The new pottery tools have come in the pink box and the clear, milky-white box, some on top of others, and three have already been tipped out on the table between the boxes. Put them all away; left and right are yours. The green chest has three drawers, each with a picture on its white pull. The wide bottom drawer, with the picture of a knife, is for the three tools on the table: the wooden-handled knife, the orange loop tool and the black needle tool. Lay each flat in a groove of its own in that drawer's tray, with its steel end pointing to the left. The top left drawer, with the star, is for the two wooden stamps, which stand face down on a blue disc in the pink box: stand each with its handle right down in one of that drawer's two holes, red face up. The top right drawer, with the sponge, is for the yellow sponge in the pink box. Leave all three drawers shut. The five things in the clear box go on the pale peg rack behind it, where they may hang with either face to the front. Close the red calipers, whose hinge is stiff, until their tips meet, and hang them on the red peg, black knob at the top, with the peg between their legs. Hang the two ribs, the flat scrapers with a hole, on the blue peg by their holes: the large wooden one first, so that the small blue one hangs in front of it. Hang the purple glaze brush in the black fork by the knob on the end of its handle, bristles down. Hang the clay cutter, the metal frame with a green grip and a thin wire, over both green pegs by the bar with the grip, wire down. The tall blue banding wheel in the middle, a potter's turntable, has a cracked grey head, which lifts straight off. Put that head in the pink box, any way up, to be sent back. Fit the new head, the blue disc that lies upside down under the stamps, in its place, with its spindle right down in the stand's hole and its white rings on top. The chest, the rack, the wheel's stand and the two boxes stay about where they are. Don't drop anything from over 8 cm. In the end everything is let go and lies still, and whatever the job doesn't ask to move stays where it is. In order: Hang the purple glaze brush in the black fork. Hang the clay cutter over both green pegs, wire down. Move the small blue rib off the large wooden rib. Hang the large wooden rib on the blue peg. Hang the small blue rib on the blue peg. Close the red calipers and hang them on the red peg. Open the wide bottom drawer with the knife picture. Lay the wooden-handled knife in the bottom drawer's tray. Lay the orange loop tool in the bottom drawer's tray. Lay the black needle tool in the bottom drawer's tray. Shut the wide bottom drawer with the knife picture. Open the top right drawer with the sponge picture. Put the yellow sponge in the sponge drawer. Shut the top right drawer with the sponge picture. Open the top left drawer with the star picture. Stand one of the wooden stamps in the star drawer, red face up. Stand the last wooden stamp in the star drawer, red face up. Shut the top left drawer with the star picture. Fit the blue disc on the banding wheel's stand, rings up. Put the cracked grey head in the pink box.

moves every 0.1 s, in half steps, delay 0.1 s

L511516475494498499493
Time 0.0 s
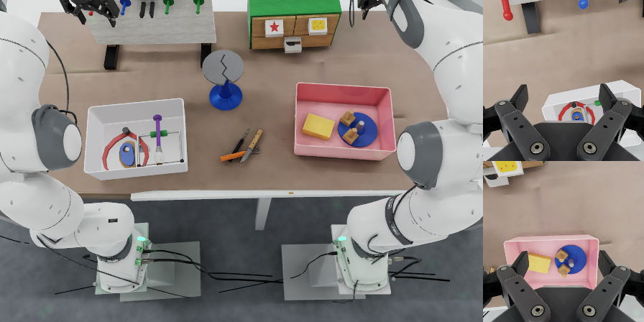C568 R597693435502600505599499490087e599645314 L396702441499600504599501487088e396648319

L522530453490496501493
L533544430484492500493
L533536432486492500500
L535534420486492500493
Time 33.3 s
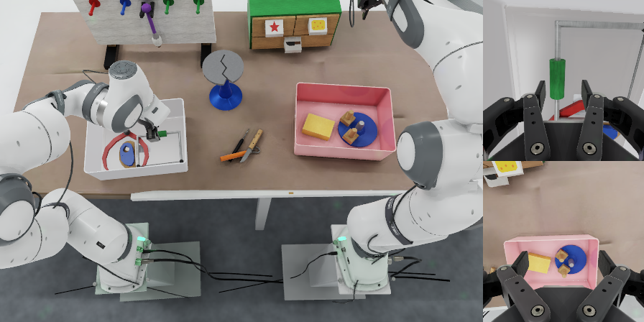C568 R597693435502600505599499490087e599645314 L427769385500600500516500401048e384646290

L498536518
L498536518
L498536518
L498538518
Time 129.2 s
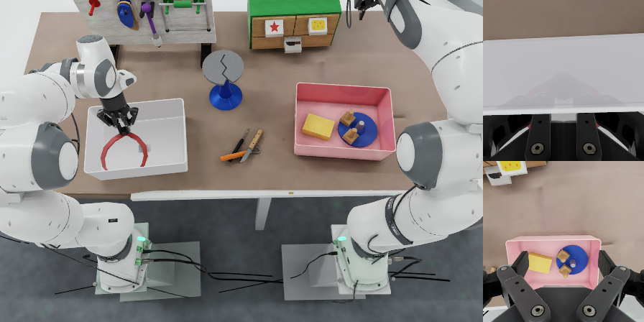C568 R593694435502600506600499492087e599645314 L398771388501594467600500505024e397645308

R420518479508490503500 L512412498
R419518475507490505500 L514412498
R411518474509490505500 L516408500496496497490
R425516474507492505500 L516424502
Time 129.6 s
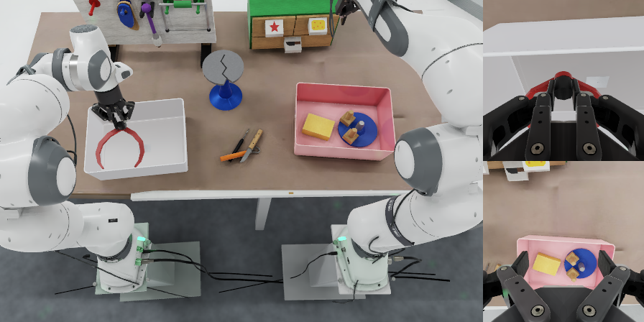C568 R581697435501600508600499500087e597644312 L398760387501595468600501505024e398645301

R423516474507492505500 L520432505496492497490
R419518473507492507500 L523440507497488496490
R409520474507490507500 L527442510497484496490
R425516476507492507500 L527452510497486494490
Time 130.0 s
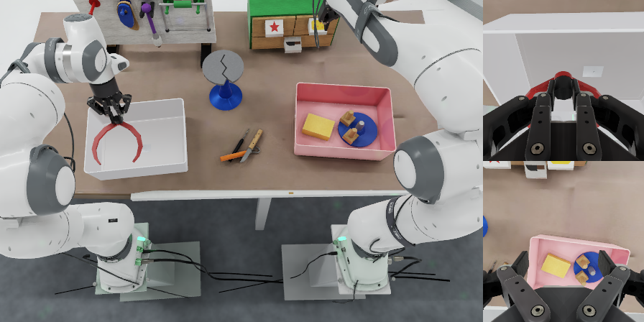C568 R569700433500599511600500507087e596644309 L398751388500595468600503509024e398645297

R423516476507492507500 L531456512497482492490
R421516475507492507500 L536458515495478491490
R411518474507490507500 L540458515495474489490
R426514476505494505500 L538462515495478489490
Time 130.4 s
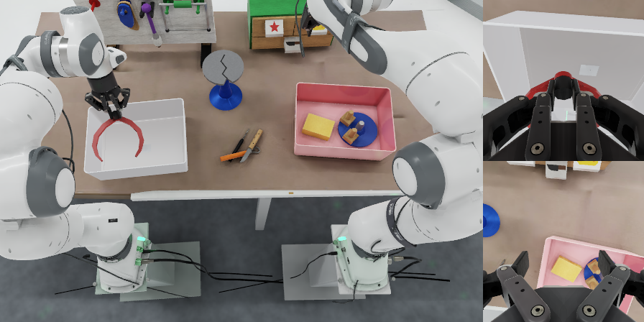C568 R557702431497599514599501514087e595644308 L399746389501595469598504517024e398645296

R423516476507492505500 L540464517496476487490
R420516477507492507500 L542466520496474487490
R412518476507490507500 L542466522496470487490
R428514478505492507500 L538472519496476487490
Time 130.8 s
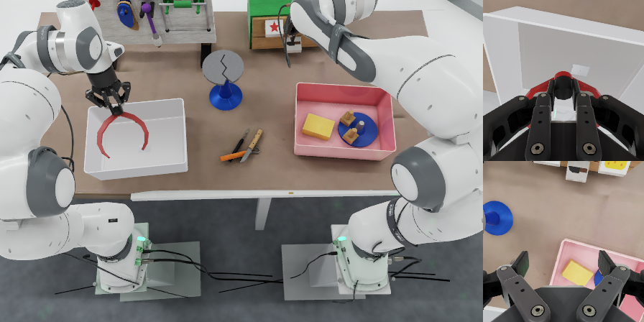C568 R545705429495599516598501520087e594644308 L401742391505595470596504528024e398645296

R424516478505492507500 L538472521496474487490
R420516481505492507500 L537472523494472487490
R410520482507490507500 L539472525494468487490
R423518486505492507500 L535474523494474487490
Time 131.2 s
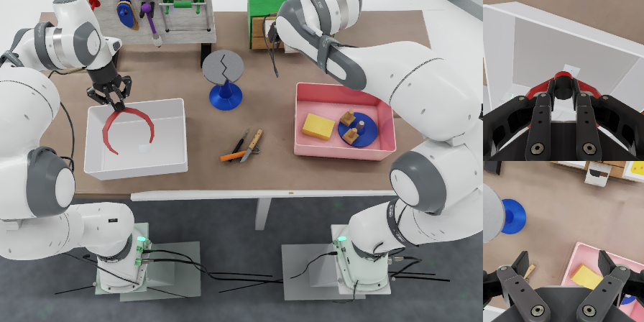C568 R534707427493598519596502527087e593644307 L404740393508596472591504540024e398645296

R419522487505492505500 L537476525494474487490
R416524491503492504500 L539476527494472487490
R406528494505490505500 L540474530494468487490
R420524497503492504500 L537478527494474487490
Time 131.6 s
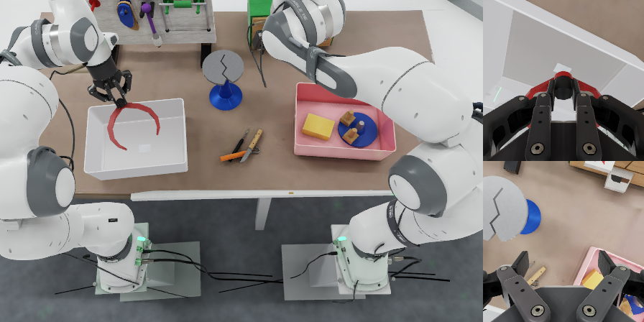C568 R522709424490597521594502533087e591644307 L406737395512596474585503552024e399645296

R418524497505492505500 L537478529494474487490
R417524499506492503500 L539476529494472485490
R407524498508490503500 L542474534494470485490
R423520500506492501500 L536478531496476487490
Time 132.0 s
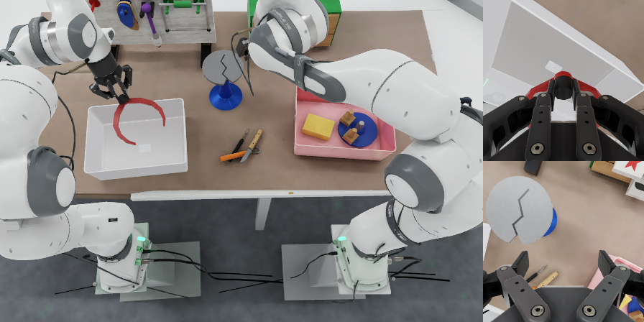C568 R510713421486596522592504539087e589645309 L408735397516596476577503563024e399645296

R419520501506492501500 L531484526496484487490
R415520505506490501500 L527490522496492487490
R404520506508490503500 L526492518494494485490
R420518508506492503500 L526492518496496485490
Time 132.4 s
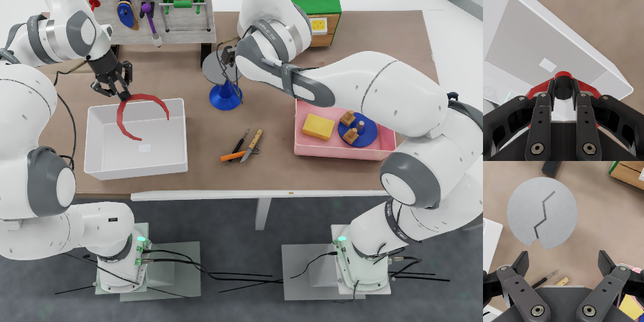C568 R499716419484596524589504545087e587645312 L409733399517596478573503569024e399645296

R417520505506492503500 L524492517496496487490
R415524503508490501500 L520494515495498489490
R405526502508488501500 L513496510495500493490
R398532495508488503479 L507498507497502496490
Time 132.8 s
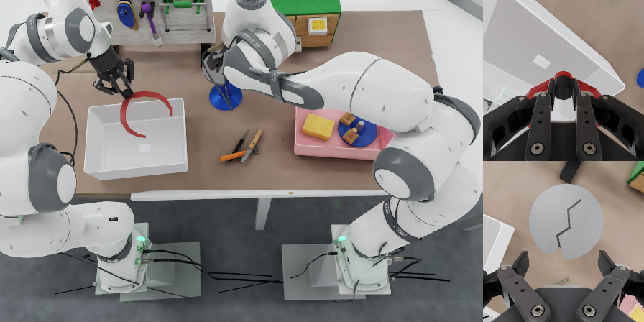C568 R488719417481595525586503551087e584647316 L412733400522595477571500570024e399645298

R396536494508488503479
R404536495508488503479
R406540494508488503472 L499498496
R406542492508488503478 L499498494
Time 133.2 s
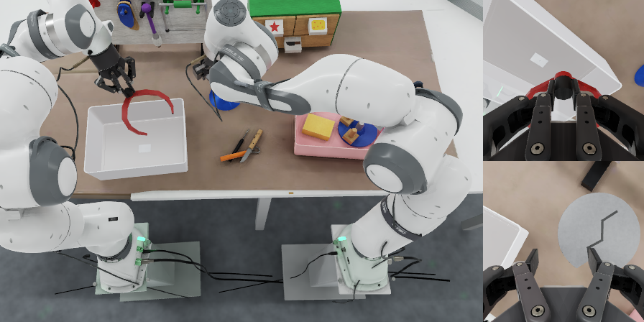C568 R475724414478594527582502558066e580649320 L413733402523594476571501570024e398645301

R414538493508490503478 L499498494
R412542490508490503469 L499498494
R414540491505490505478 L499498494
R418538491505490505478 L499498494
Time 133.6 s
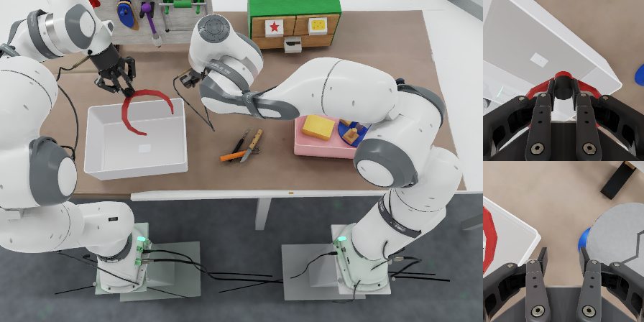C568 R464730411476593528577501563039e575652324 L413733402523594476572500570024e398645301

R438528498504494503489 L499498494
R445524501504496503478 L499498494
R451520502506496503478 L499500494
R453518502506496503479 L499502496
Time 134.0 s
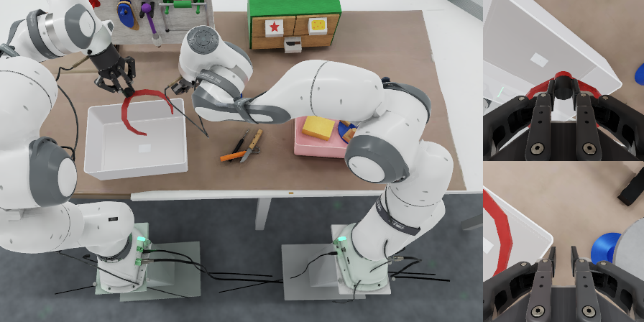C568 R456735409473592528574501567015e572654327 L413732402523594476572500570024e398645300

R456518500504498503494 L499504496
R460516501 L499504496
R463514503504500503500 L498504498
R465512503
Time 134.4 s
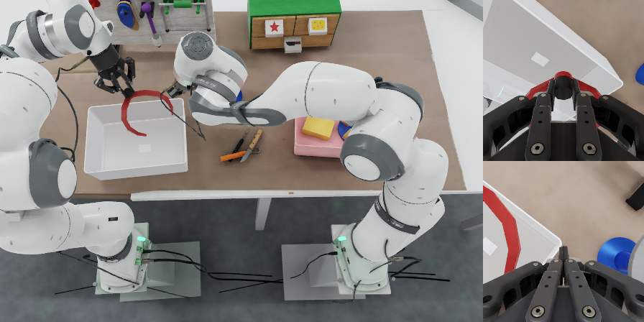C568 R452737407472592529572500569001e570655329 L413732401523594476572500570024e399645300

R467512504504498503499
R467512504
R471510506
R475508509
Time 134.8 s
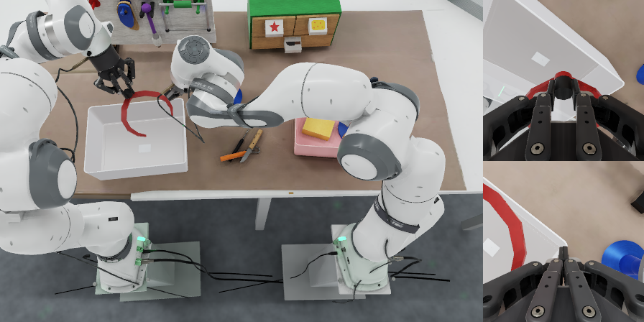C568 R449738406472591529571500570001e569656329 L412733401523594476572500570024e399645300

R479506509
R483506510
R485504510
R485504508
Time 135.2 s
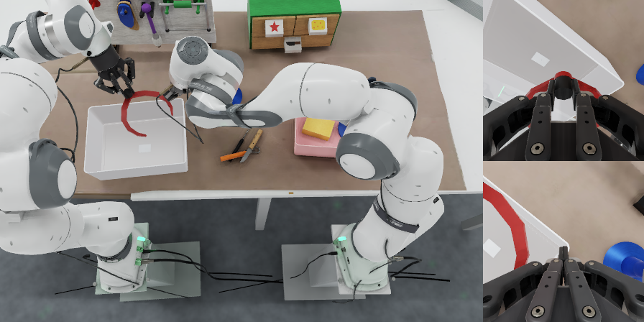C568 R448739406472591529571500570001e568657330 L412732401523594476572500570024e399645300

R485504508
R489504505
R494502503
hold
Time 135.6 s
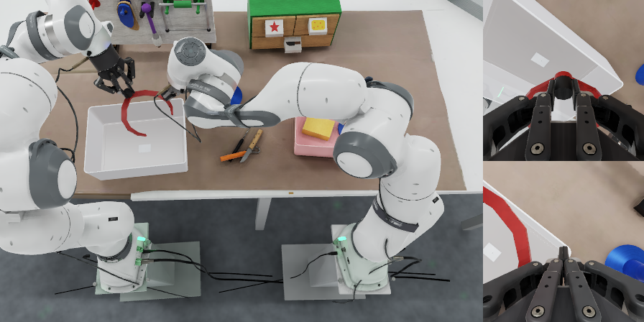C568 R447739407471591530572500570001e567658331 L412732401523594476572500570024e399645300

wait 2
R504498499
R504500499
R504500499
R504500499
R504500499
R504500499
R504500499
R504500499
R504500499
R504500499
R504500499
R502500498
R502498498
R502498498
R494506483500504500499
R484512468500506500499
